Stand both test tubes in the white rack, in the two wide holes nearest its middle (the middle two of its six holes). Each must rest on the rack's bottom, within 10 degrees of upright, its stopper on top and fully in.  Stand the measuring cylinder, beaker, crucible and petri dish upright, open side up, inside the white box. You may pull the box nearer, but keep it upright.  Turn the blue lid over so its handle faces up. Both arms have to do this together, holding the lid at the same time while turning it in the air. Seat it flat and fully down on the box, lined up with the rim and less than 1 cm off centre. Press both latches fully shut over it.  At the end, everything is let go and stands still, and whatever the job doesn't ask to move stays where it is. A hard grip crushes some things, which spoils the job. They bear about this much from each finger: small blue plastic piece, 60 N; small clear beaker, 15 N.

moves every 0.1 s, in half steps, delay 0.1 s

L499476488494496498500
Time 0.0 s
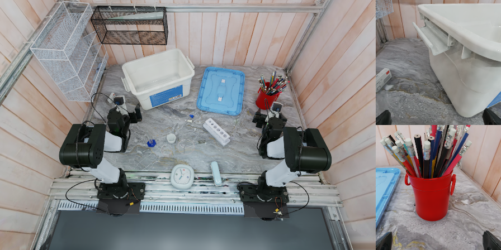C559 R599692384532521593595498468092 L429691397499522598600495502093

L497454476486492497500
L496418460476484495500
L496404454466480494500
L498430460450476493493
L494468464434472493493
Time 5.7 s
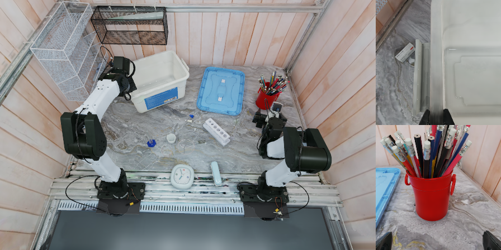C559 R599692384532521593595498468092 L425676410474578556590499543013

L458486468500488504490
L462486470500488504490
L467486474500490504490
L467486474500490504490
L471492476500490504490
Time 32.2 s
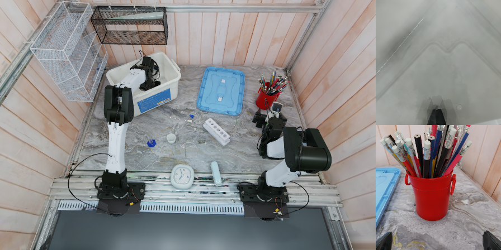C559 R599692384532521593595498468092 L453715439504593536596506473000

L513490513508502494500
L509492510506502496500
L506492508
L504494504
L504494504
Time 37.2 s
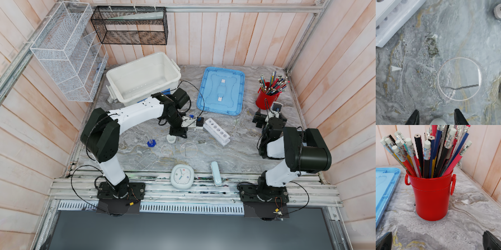C559 R599692384532521593595498468092 L500700356536593495488499401035

L516532495
L510514501502502496500
L504508506504502498500
L500506502
L498508498
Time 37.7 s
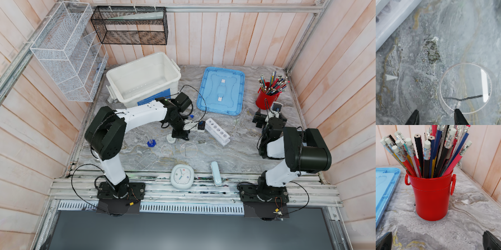C559 R599692384532521593595498468092 L502703357538593497488502401035

L496508496
L494508494
L494508494
L494508494
L494508494
L494508494
L494508494
L494508494
L494508494
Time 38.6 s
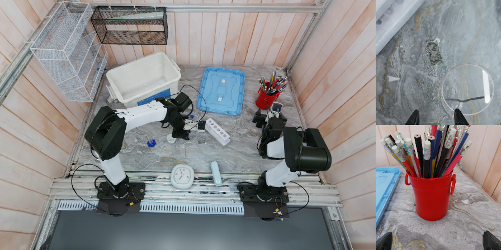C559 R599692384532521593595498468092 L502704358538592498487503401035

L496504496
L496502498
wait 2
L498508496
L500516494498498504500
L504528494
L510536495
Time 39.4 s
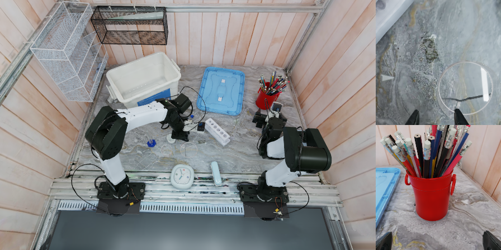C559 R599692384532521593595498468092 L502706357536593496487501401035

L510526499
L512522501
L514518505504496498500
L512520503
L510514503
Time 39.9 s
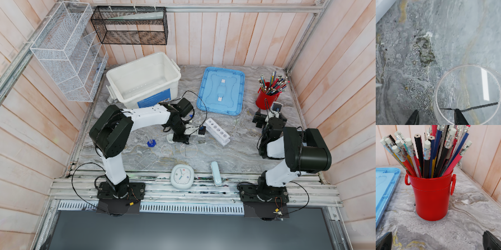C559 R599692384532521593595498468092 L502712356535594496486501401035

L510510505
L510510505
L510514503
L508514502
L508510502
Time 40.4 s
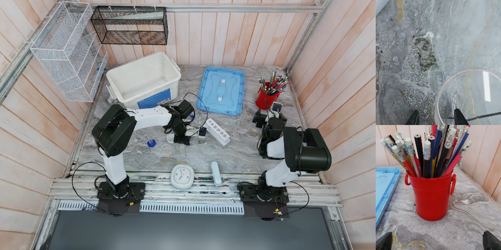C559 R599692384532521593595498468092 L503715356535594496486501401035

L510504501
L510498501500498496500
L508498502500498496495
L506498502500498496495
L506498500500498496492
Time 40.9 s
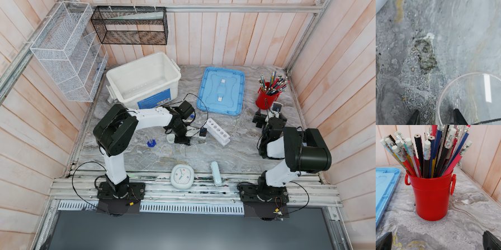C559 R599692384532521593595498468092 L504716356535593497486502401032

L506498500498498498492
L506498500498498498492
L506496500498498498492
L506496500498498498492
L506494500500498496492
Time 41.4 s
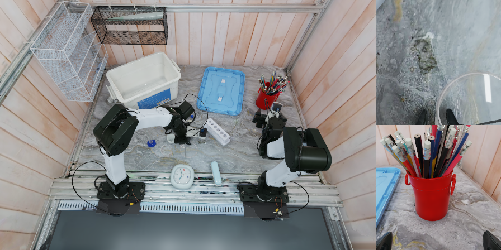C559 R599692384532521593595498468092 L504716356535593497486502401018

L506494500500498496493
L506494500500498496494
L506494500500498498495
L506494500498498498495
L504494500
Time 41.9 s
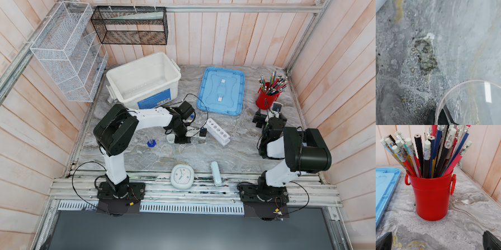C559 R599692384532521593595498468092 L504716356536593497486502401004

L504494500
L504494500
L504494500498498498506
L504494500
L504494500
L504494500
L504494500
L504494500
L506494500
L504494500
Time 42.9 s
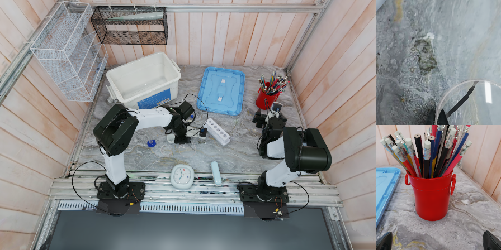C559 R599692384532521593595498468092 L504716356536593497486502401004

L506494502
L506494502
L506494502
L506494504
L506494502
L502476500500500500507
L498456500
L498434500502500500509
L498416500
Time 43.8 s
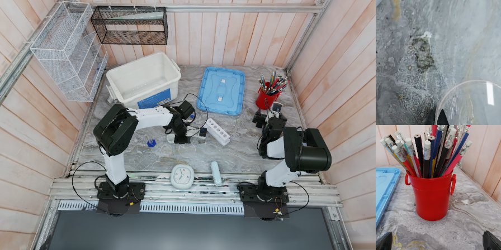C559 R599692384532521593595498468092 L503715355534594495487499401004

L498420500504502496514
L498432500504502496500
L500470500502500498496
L502500502502500498492
L502502504
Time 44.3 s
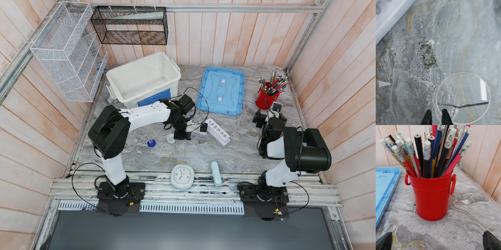C559 R599692384532521593595498468092 L504706356535594495487500401008

L502502504
hold
hold
hold
hold
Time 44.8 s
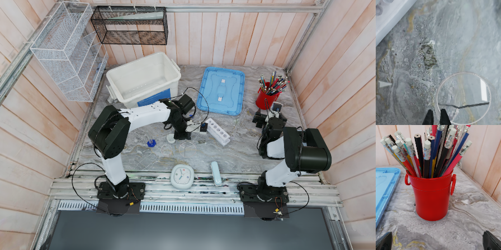C559 R599692384532521593595498468092 L504706356535593496487500401008

hold
hold
hold
hold
hold
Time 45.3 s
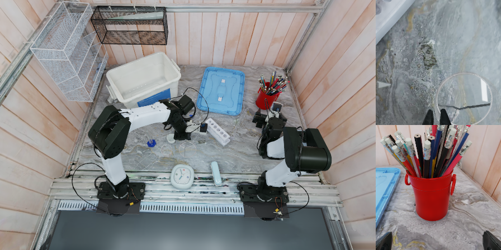C559 R599692384532521593595498468092 L504706356536593496487501401008

L492462506502490500495
L485426515504478502495
L474394533506464500500
L465374556508452498500
L446378577508446498500
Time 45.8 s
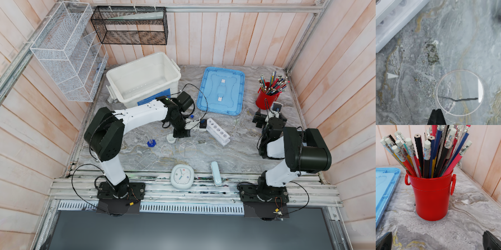C559 R599692384532521593595498468092 L503698358537593500496501400000

L432394584504442502500
L425416590500444506500
L421430592498446506500
L417436597500448506500
L417446599498450506500
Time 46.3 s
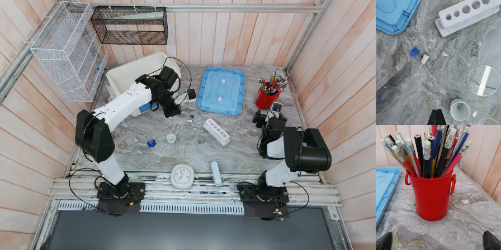C559 R599692384532521593595498468092 L490676378538591518535505406000

L417452601498450504500
L415452605500452502500
L413456605500452502500
L414458607502452502500
L414466607502454502500
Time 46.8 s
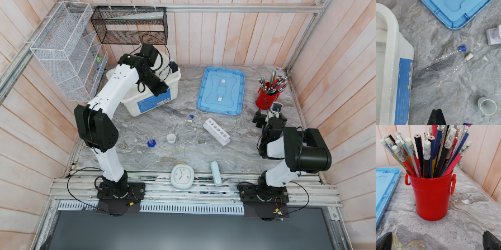C559 R599692384532521593595498468092 L474664400533589531562505422000

L410472609502454502500
L408482611502454500500
L406488611502452500500
L408506607502454500500
L409516605502456500500
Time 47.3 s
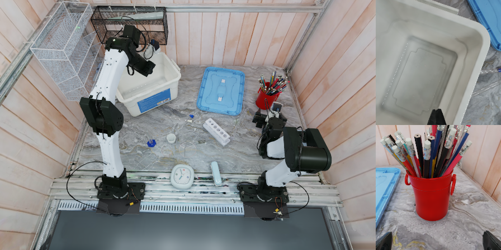C559 R599692384532521593595498468092 L457659424525586544582505443000

L431530588506462500500
L450536575510468499500
L480560545506478500500
L500564542510482501500
L510562538514486501500
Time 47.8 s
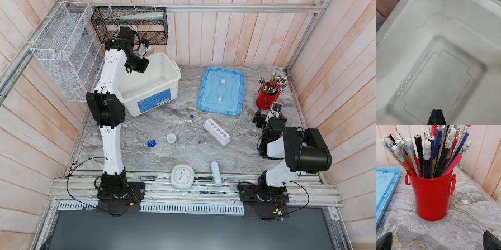C559 R599692384532521593595498468092 L449672434519588543590501457000

L510546542520486501500
L516548543516486503500
L516556543510484505500
L514564535498482508500
L509594522483480511500
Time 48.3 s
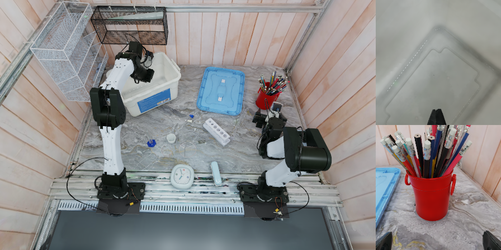C559 R599692384532521593595498468092 L452689436516589543593500464000

L507610514477482511500
L505596510481482511500
L503570514493488510500
L503552526504492508500
L501542528508494506500
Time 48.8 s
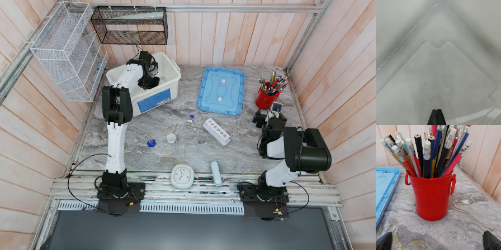C559 R599692384532521593595498468092 L454708437511594532596499472000

L499544524508496506500
L499548514504496506500
L497548510502498508500
L497538510502498508500
L499530510502498508500
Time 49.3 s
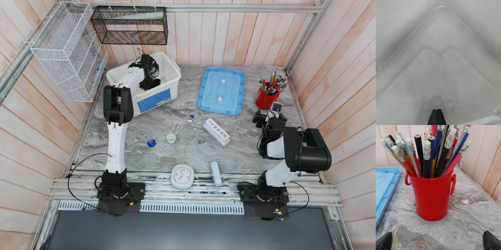C559 R599692384532521593595498468092 L455713439511593535596499473000

L498526506500500506500
L498526502498502504500
L498526500
L496526500
L496526502
L496526502
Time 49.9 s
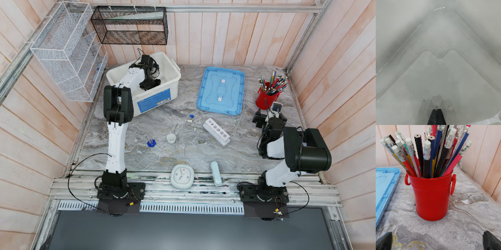C559 R599692384532521593595498468092 L455713440511593535596499473000

L498522502
L498514502
L498510504
L496510504
L496510504
L496510504
L498510504
L498510504
L496510504
L496510504
L496510504
L496510504
L496480500
L494448496
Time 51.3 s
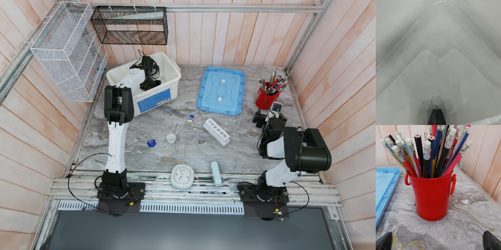C559 R599692384532521593595498468092 L455715439510593534596499473000

L492424496502500502500
L492404500506500502500
L487394491510504499500
L485382481512508497500
L483356489524514497500
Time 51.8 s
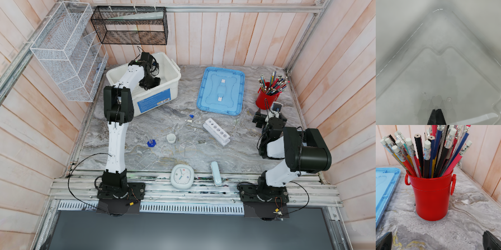C559 R599692384532521593595498468092 L455709439510594533596499472000

L480338499538518494500
L474330493534518494500
L473330485526518497500
L475342485516518497500
L479354479508516500500
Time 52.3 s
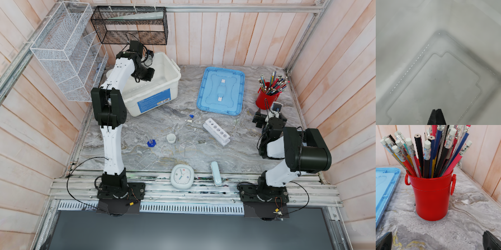C559 R599692384532521593595498468092 L451682438517587545593502462000

L484366469506522500500
L490400458502526500500
L507450440496538504500
L524474427496548506500
L542480416500554508505
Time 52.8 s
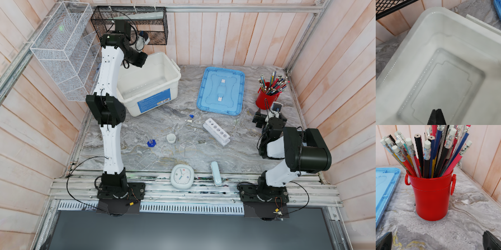C559 R599692384532521593595498468092 L450662435523584549587505450000

L553454411512558505505
L563432413524560505507
L576430418530562502507
L580450420528562505508
L576470422524560505506
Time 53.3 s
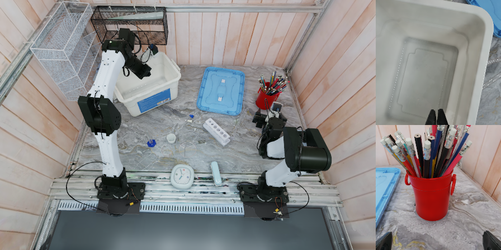C559 R599692384532521593595498468092 L459663418533587537565508424004

L570486420520560505508
L568490418518558505506
L568494414516558505508
L569494412516558505505
L569500410514558503507
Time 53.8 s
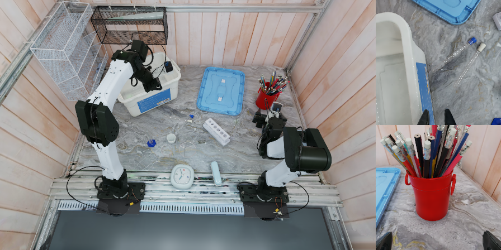C559 R599692384532521593595498468092 L472668401539588526533513407017

L567504410512556503505
L565510410510556503507
L565512410508556502505
L565516408506556502508
L563518409506556502506
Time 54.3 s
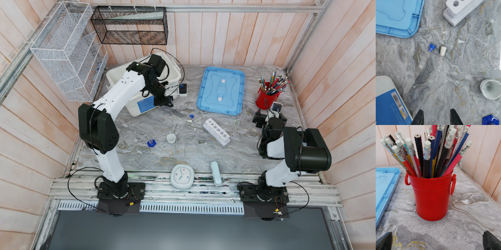C559 R599692384532521593595498468092 L487677381541591510494514401029

L561528409502554502507
L559536411498554502500
L557544413494554502500
L556556415490554503500
L548570421482552505500
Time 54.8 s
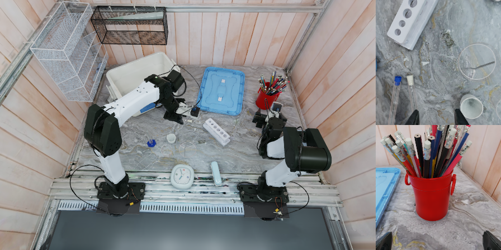C559 R599692384532521593595498468092 L498685366538592497463512408035

L538580426476550509500
L525574445480536505500
L520566459486524501500
L513544473490512497500
L511530481494506496500
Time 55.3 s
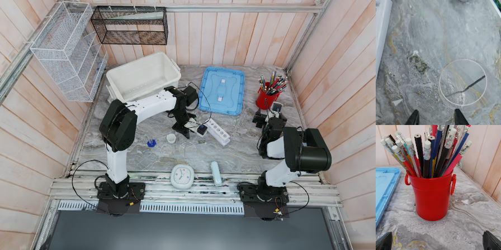C559 R599692384532521593595498468092 L505701356530593480441502419035

L508516494498502498500
L504508500500502498500
L502504498
L498504494
L496502492
